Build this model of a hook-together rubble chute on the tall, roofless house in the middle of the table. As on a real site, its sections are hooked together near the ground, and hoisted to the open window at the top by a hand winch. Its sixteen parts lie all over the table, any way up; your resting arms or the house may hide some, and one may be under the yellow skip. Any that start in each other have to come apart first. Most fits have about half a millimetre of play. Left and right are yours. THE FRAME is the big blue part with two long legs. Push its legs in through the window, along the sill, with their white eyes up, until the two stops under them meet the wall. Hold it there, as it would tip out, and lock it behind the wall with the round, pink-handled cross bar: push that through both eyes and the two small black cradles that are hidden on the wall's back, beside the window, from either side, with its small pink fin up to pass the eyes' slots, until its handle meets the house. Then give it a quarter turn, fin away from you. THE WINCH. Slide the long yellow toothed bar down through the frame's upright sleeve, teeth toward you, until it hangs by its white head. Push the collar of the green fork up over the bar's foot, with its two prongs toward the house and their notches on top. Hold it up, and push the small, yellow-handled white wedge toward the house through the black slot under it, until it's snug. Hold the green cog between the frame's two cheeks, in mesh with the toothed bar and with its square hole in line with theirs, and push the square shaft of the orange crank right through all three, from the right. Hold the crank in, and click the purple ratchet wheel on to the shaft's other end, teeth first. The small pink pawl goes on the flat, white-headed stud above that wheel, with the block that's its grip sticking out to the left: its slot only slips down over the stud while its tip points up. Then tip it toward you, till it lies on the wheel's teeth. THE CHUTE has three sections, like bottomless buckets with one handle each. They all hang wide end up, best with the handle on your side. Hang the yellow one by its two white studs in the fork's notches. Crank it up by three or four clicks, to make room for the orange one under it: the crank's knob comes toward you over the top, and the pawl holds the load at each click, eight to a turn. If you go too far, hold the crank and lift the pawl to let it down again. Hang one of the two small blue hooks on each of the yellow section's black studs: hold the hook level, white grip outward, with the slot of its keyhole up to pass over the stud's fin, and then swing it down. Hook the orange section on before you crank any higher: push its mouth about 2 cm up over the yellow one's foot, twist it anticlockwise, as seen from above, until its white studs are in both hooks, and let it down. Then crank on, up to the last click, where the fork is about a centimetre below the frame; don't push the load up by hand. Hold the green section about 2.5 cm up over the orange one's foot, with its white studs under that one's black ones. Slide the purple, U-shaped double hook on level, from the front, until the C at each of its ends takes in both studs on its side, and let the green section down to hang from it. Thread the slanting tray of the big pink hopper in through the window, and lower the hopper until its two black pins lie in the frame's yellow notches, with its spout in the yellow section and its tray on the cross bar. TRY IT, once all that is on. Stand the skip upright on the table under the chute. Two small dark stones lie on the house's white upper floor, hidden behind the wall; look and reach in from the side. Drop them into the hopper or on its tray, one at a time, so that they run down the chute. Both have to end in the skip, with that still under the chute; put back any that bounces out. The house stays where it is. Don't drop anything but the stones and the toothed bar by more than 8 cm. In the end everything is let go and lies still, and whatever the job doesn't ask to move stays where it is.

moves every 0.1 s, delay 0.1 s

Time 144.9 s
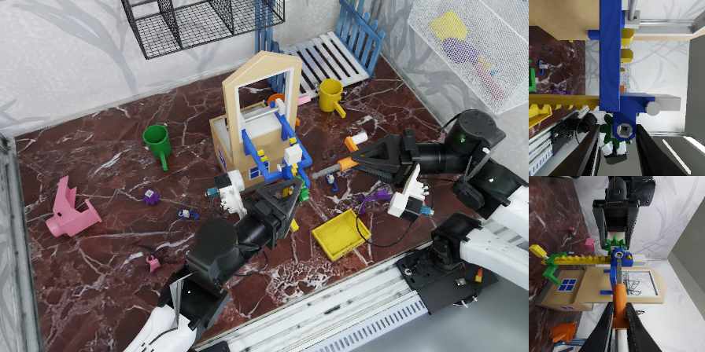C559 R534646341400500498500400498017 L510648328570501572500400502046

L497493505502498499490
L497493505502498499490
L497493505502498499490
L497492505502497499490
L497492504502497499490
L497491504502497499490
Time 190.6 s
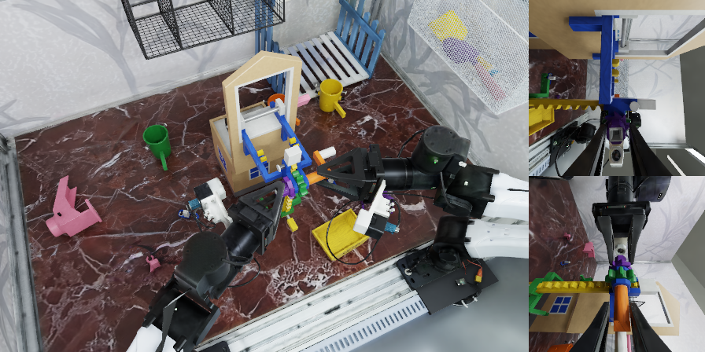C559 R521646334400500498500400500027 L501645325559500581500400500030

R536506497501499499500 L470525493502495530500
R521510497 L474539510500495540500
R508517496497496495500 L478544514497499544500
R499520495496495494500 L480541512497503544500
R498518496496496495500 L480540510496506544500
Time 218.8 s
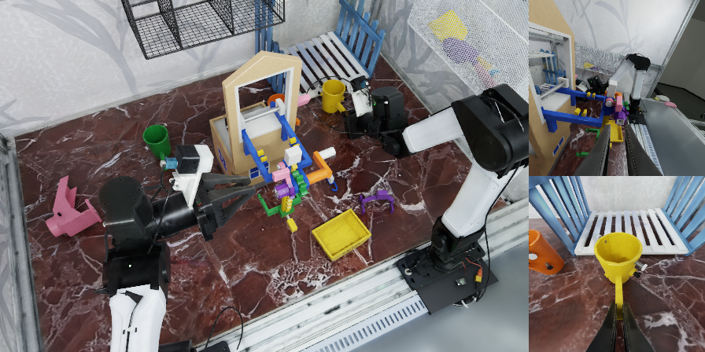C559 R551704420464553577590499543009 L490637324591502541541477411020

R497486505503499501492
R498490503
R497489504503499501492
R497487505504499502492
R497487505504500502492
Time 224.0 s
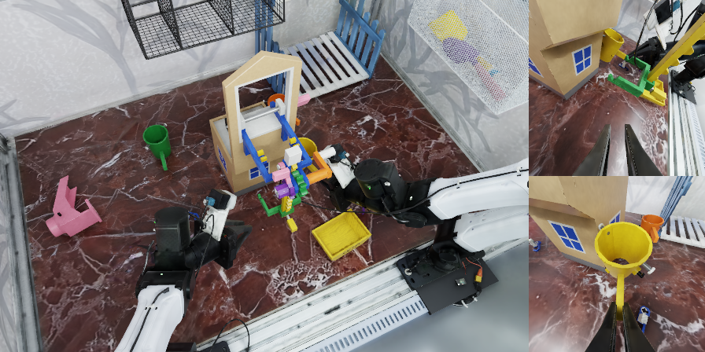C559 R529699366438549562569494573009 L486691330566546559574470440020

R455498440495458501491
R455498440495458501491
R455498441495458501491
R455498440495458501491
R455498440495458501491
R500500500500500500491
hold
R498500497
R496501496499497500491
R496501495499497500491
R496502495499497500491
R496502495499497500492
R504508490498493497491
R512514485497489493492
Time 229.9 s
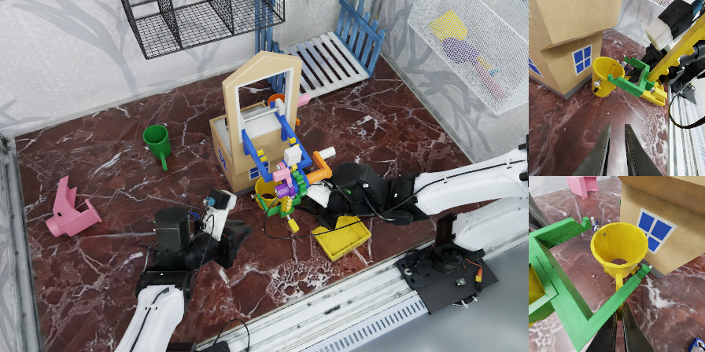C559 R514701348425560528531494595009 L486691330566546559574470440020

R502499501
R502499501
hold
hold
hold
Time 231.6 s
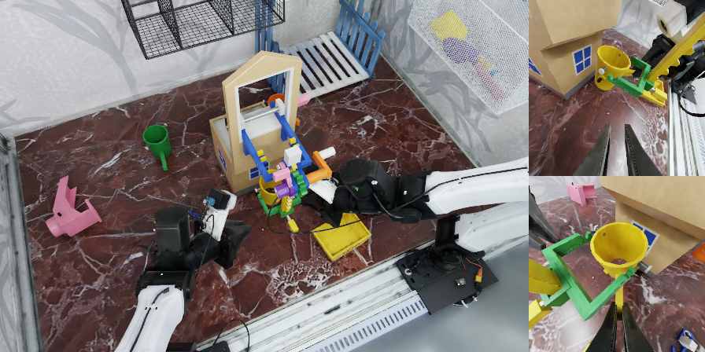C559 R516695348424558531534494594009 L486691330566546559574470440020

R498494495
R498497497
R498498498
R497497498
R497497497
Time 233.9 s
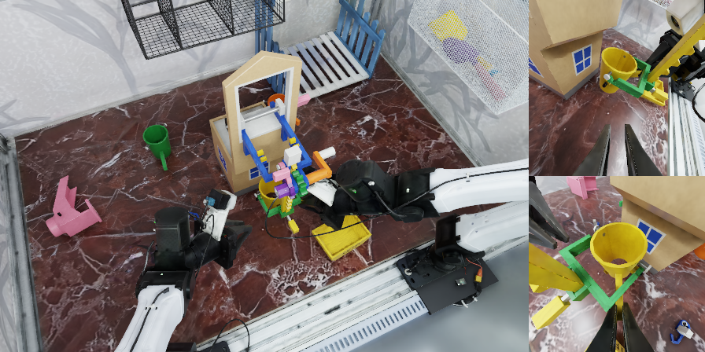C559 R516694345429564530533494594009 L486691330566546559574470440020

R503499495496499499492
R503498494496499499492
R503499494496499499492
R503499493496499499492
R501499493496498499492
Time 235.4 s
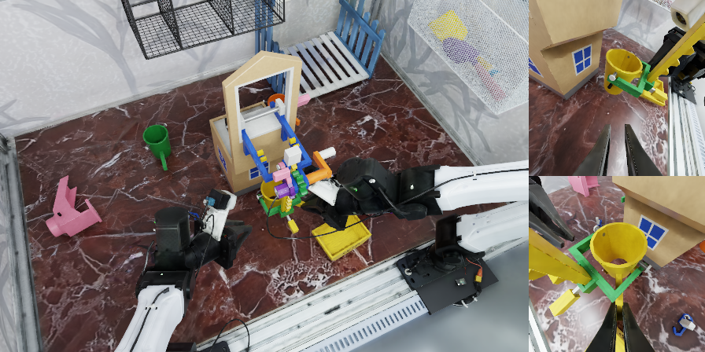C559 R517692343430567526533498594009 L486691330566546559574470440020

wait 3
R500500501
R499501501500502500492
R499502501
R499503501
R500505500
R500507500500500499492
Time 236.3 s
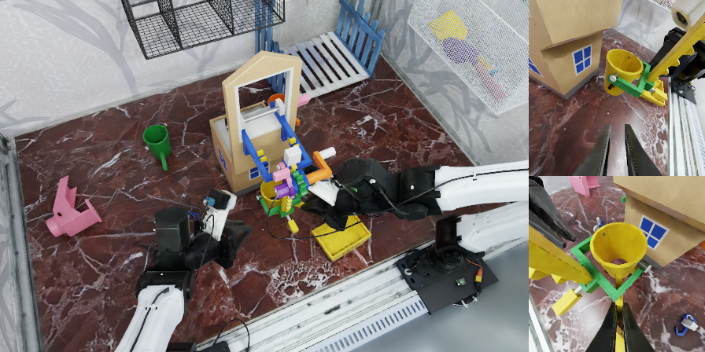C559 R517692343430566525533499594009 L486691330566546559574470440020

R500507500
R500507500
R500507501
R501507501
R500506501
R501507501
R501506501
R501505500
R501504500
R501503500
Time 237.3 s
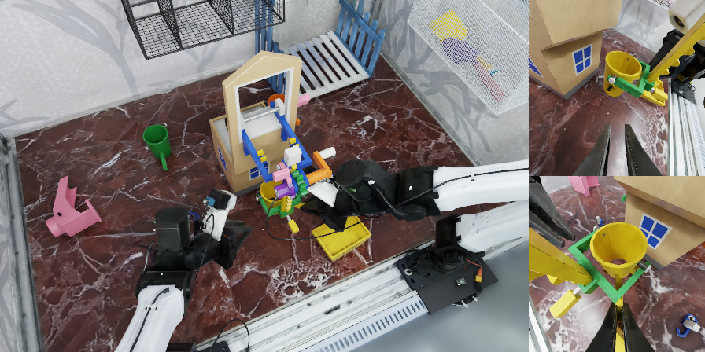C559 R517693343430567525533499594009 L486691330566546559574470440020

R501502500
hold
hold
R501501500500501499514
R501501500500501499514
R501501500501500499512
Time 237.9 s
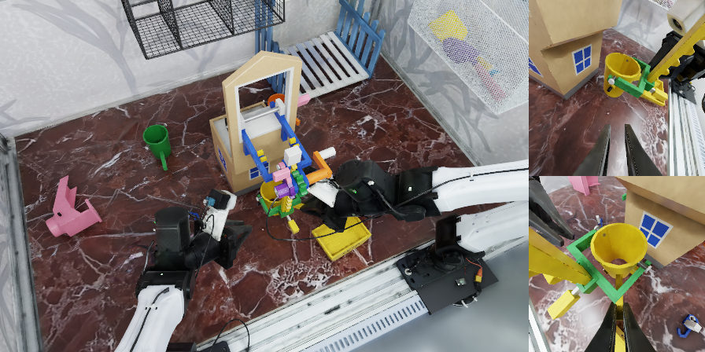C559 R517694343430567525533499594016 L486691330566546559574470440020

hold
hold
hold
hold
hold
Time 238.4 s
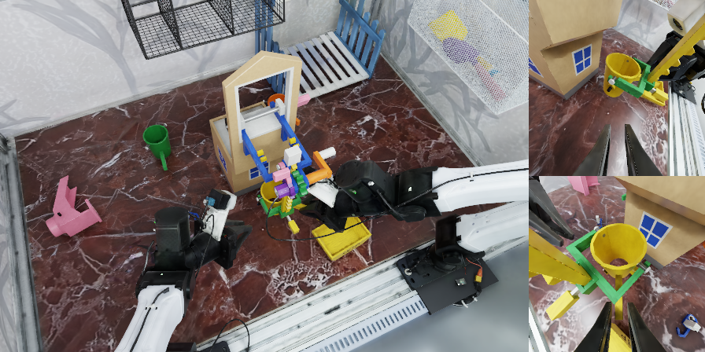C559 R517694343430567526534499594022 L486691330566546559574470440020

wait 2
R511498498499501497500
R521495496499502495500
R524489495501504496500
R522483494504505498500
R513491492508506496500
R506498490511507495500
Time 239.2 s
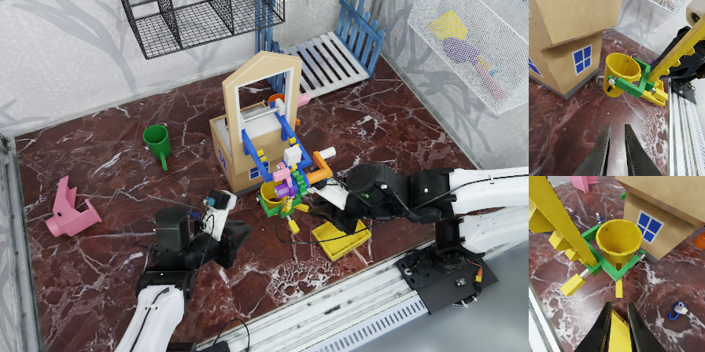C559 R522691340432567529534495594022 L486691330566546559574470440020

R501503487514507493500
R499503487517508493500
R497501484520508494478
R496499483523507496478
R495496482526504497493
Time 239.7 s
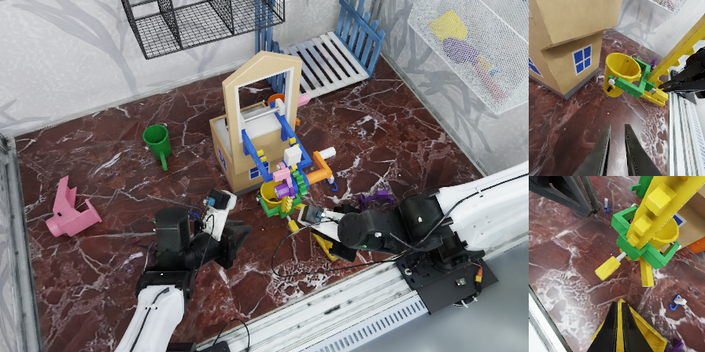C559 R522695328439568540529472592004 L486691330566546559574470440020

R494494482528502497500
R491488489529500499500
R489484494529498500500
R491481502529498500500
R490480502530496499500
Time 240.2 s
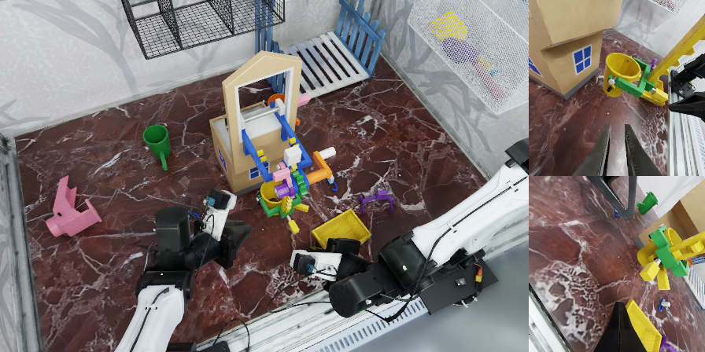C559 R519697319440556557520442579000 L486691330566546559574470440020

R490479502531496499500
R491480502531496498500
R493480503531497497500
R494480504531498496500
R494482504529499496500
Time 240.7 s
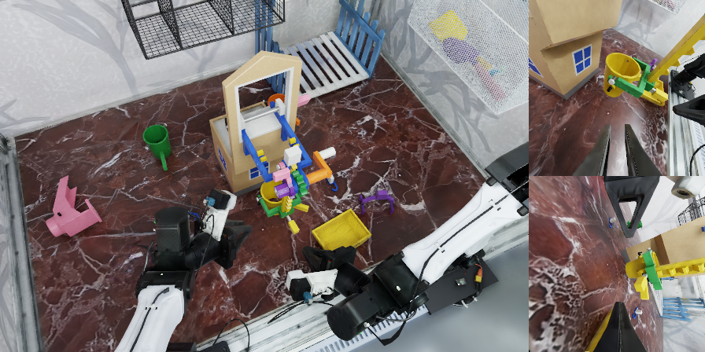C559 R516694318436537568510417555000 L486691330566546559574470440020

R494484503527499496500
R495489512519501497500
R497495521513502497500
R499497519507503498500
R498495513504503500500
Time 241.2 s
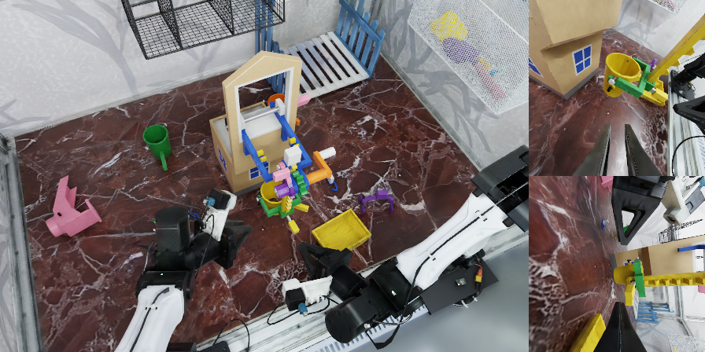C559 R515692320436524573503406533000 L486691330566546559574470440020

R497493504
R499494503
R500495503
R501495503
R501496503
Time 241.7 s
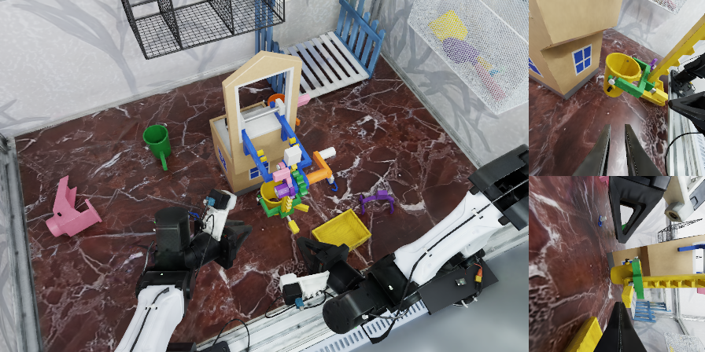C559 R514691322437523574503405532000 L486691330566546559574470440020

R501496502
R500497502
R500497501
R500498500
hold
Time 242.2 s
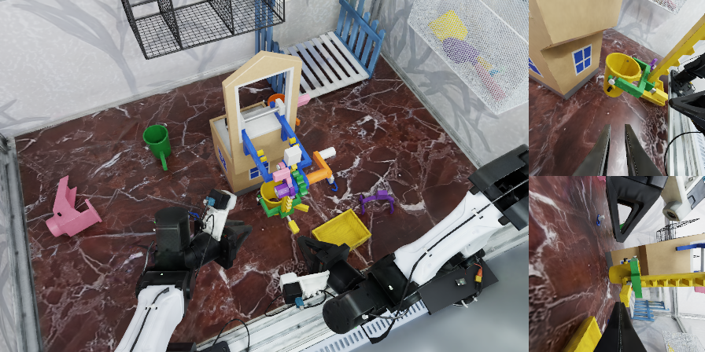C559 R514691322437522575503405531000 L486691330566546559574470440020

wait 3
R498500501
R497500502499499500500
R497499503
R497500503
R497502503
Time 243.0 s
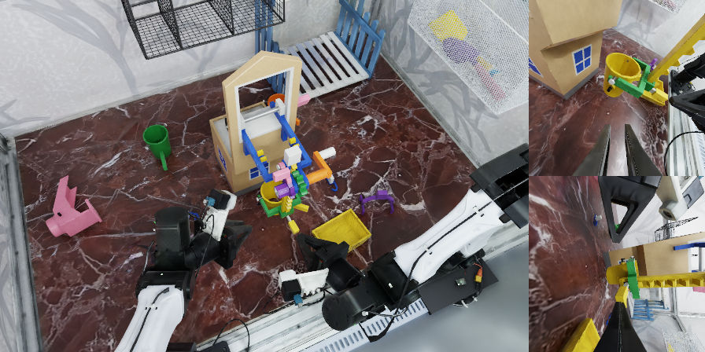C559 R513689323438521575505405531000 L486691330566546559574470440020

R498505503499499499500
R497506503
R497506502498498499500
R497507502498497498500
R497508502498497498500
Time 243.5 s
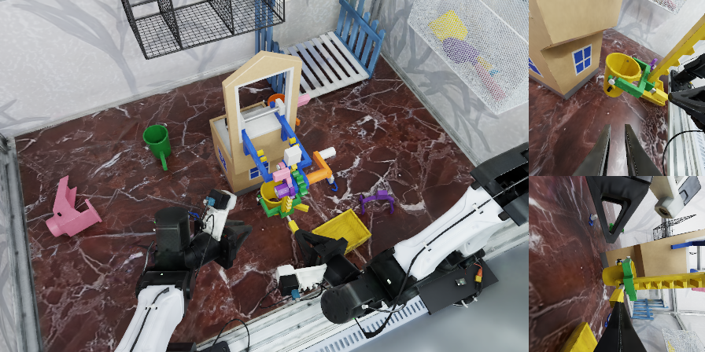C559 R513688325439520576507405530000 L486691330566546559574470440020

R497507502498497498500
R496506502498497498500
R496506502499497498500
R497506503499497498500
R497506504499497498500
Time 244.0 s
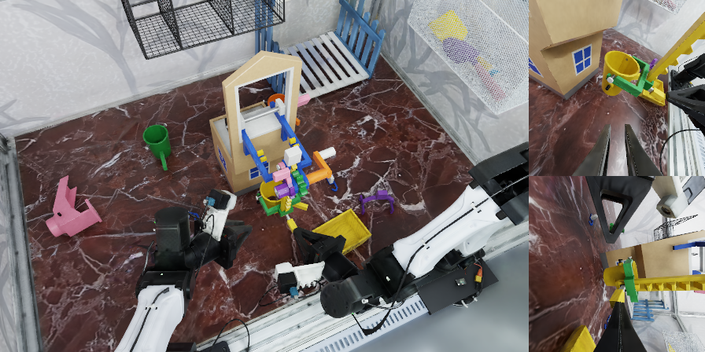C559 R512689326438520576507405531000 L486691330566546559574470440020

R497506505498497498500
R497507506498498498500
R498508507
R499509505
R500509504
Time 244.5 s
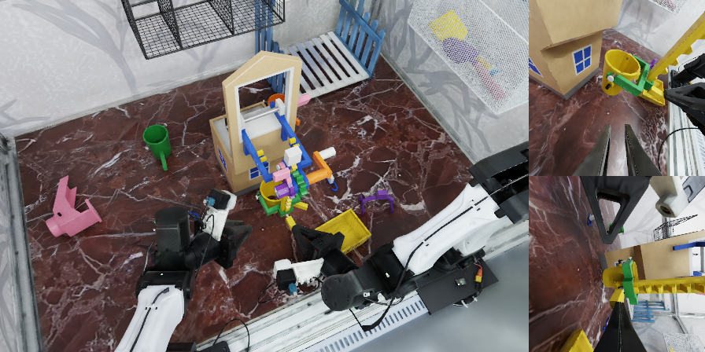C559 R511688328438520576507405531000 L486691330566546559574470440020

R500509504
R500509504
R500509504
R500509504
R500508504
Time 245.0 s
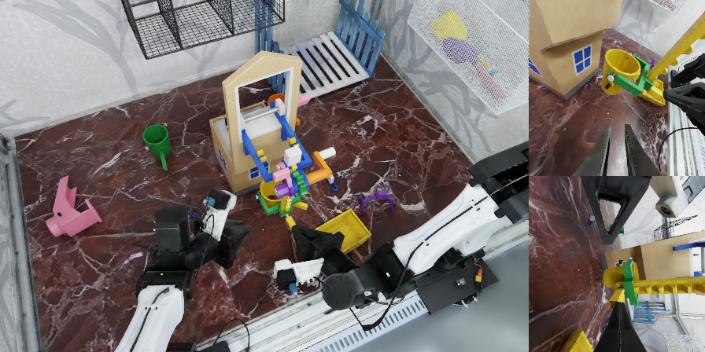C559 R511688328437520575507405531000 L486691330566546559574470440020

R500508504
R500508504
R500508504
R500508504
R500508504
R500508504
R500508504
R500508504
R506509500500501497500
R511511496501502496500
R513510492501502496500
R513509489502502496500
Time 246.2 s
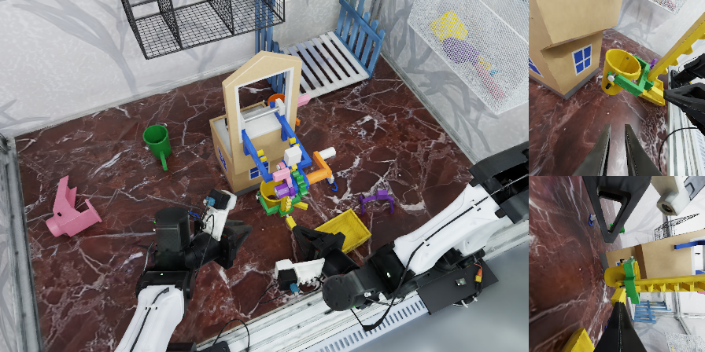C559 R512689328438521576507405532000 L486691330566546559574470440020

R509504488
R506502489501500500500
R504502491
R502502490
R500501488501499499500
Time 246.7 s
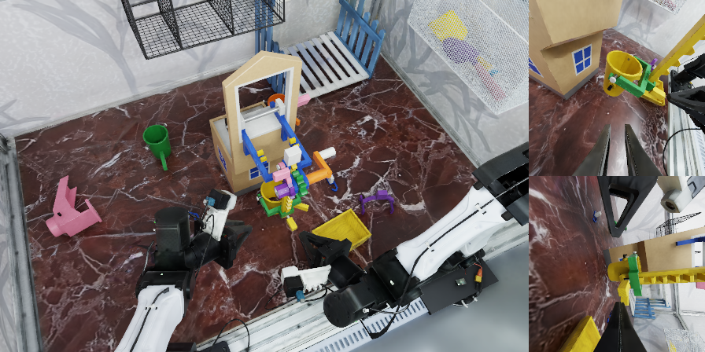C559 R515690325439522576505405532000 L486691330566546559574470440020

R500501487
R501502491
R501503494
R502503497
R501502496
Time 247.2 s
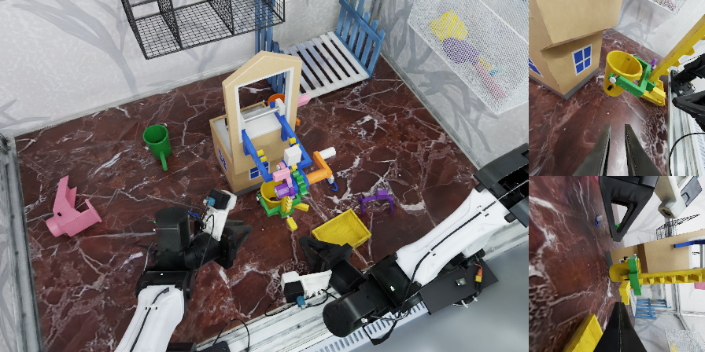C559 R515690322438523575506406533000 L486691330566546559574470440020

R500502496
R500501496
R500501497
hold
hold
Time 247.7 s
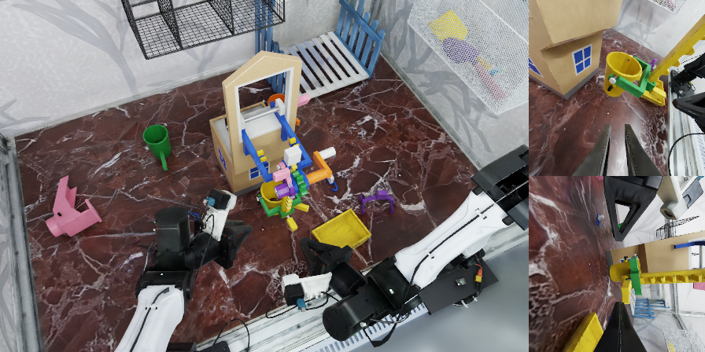C559 R515690321438522575504405532000 L486691330566546559574470440020

hold
hold
hold
R493490494495497503538
R486479487491495506538
R479460481486492511524
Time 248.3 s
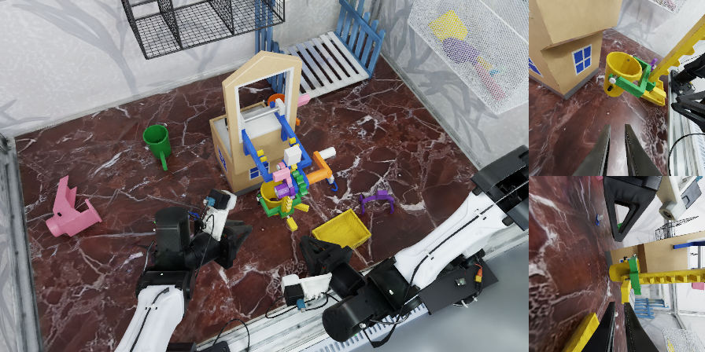C559 R515689321438522575505405532025 L486691330566546559574470440020

R475445477482490515500
R477435478482488517500
R480432479482487517500
R484436483484487515500
R487438486486487514500
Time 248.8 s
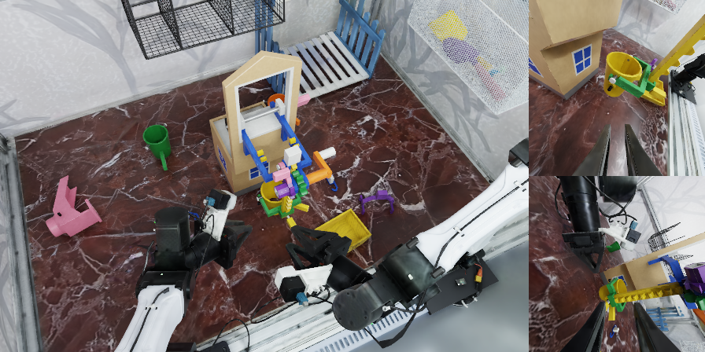C559 R507667315428521566520416549037 L486691330566546559574470440020

R491442490488488513500
R493444493489488512500
R496445501492487512500
R498446509495487511500
R501448518498487510500
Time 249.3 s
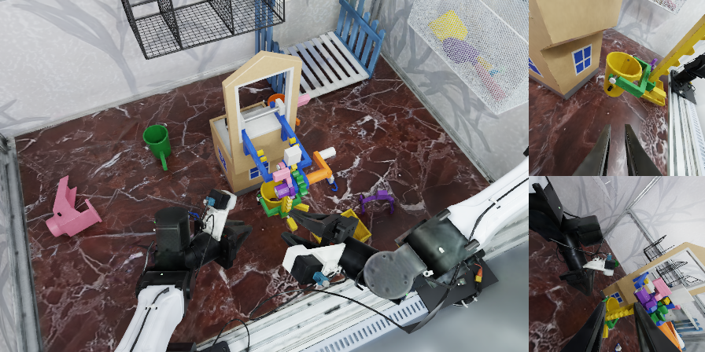C559 R505646313419517555527427562037 L486691330566546559574470440020

R502448521500486510500
R504449523503486510500
R506450522504485509500
R507451520506485509500
R508452519508484509500
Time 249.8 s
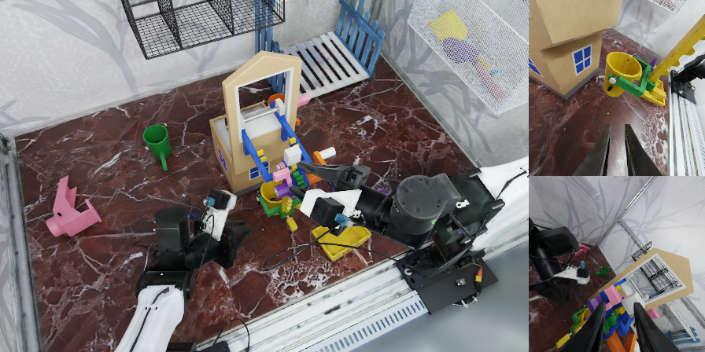C559 R508631327414510551530429564037 L486691330566546559574470440020

R514464520514484505500
R519475521519484501500
R527495518525483495500
R530516514529482489500
R533533508533480484500
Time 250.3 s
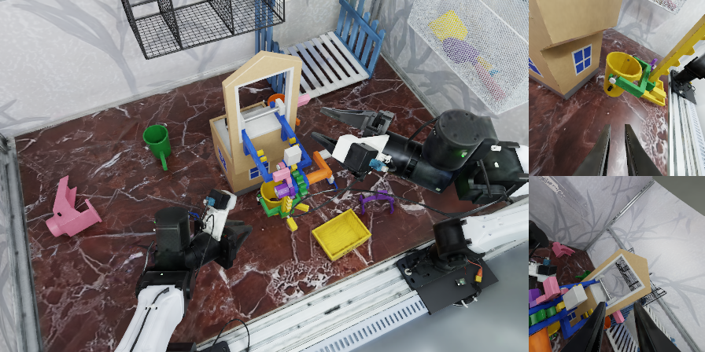C559 R518621343412499547529421553037 L486691330566546559574470440020

R534538505535478483500
R534539497533475484500
R531538490531473484500
R511536472521466487500
R491537459511462488500
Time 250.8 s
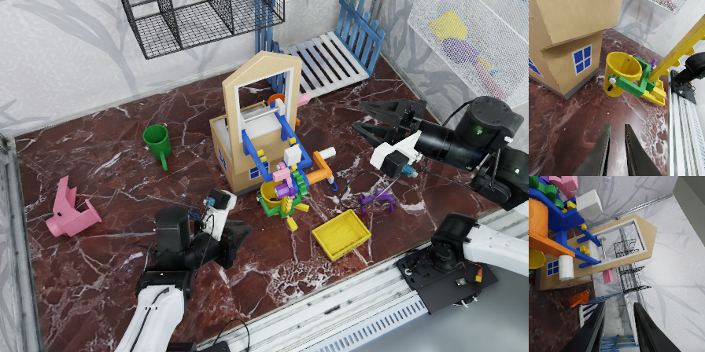C559 R537634357410503542509404525037 L486691330566546559574470440020

R480533452503463491500
R483528460500470494500
R490518472500480497500
R495510480501486499500
R498504485502490501500
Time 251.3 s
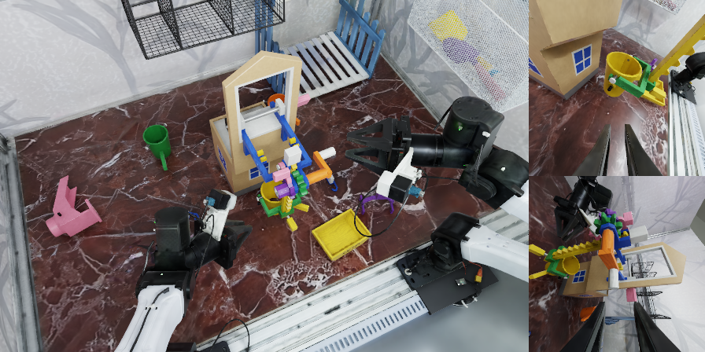C559 R533645348402513515491403524037 L486691330566546559574470440020

R499503487502492501500
R499503489502493501500
R499503489502493501500
R500502491502494501500
R500498493502496501500
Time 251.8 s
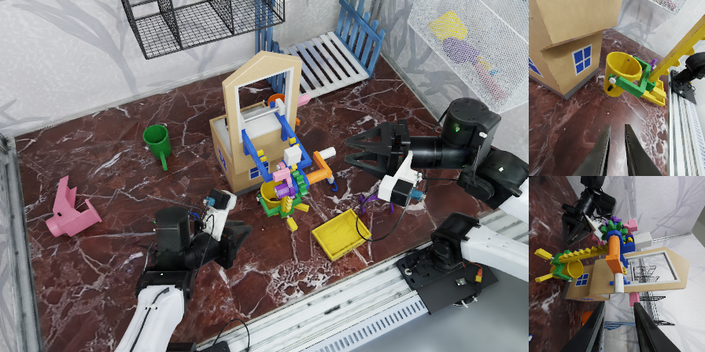C559 R533646346401513510489403523037 L486691330566546559574470440020

R500496496502497502500
R500497499
R500498500
hold
R500499502
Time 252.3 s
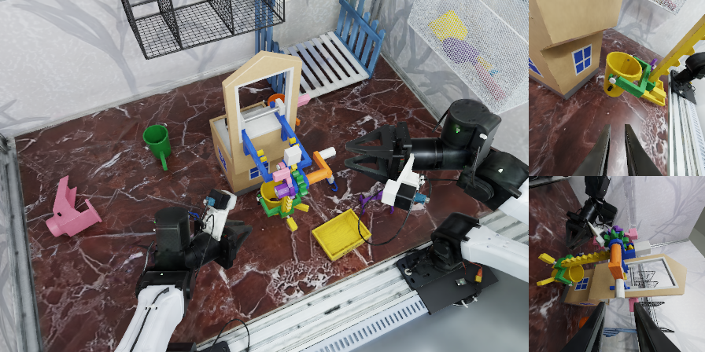C559 R532646344401512506490403521037 L486691330566546559574470440020

R500500502
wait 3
R498500505500503500500
R495499508500504500500
R489499510500505500500
R483500509499504501500
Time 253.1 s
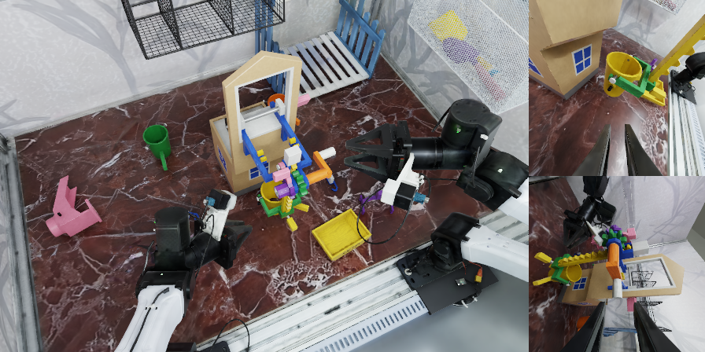C559 R532645344401511507491402520037 L486691330566546559574470440020

R480500508499503501500
R482499508499504501500
R486498507499504501500
R489497506500503501500
R491497505500503502500
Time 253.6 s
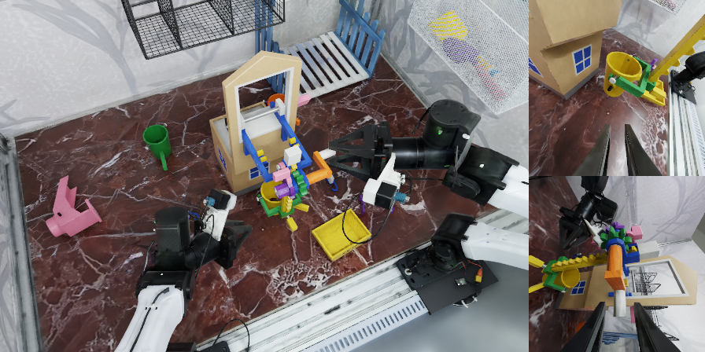C559 R525647345401512507490403521037 L486691330566546559574470440020

R491498504
R492498503499502501500
R495500502499501500500
R497502500498500499500
R499500500
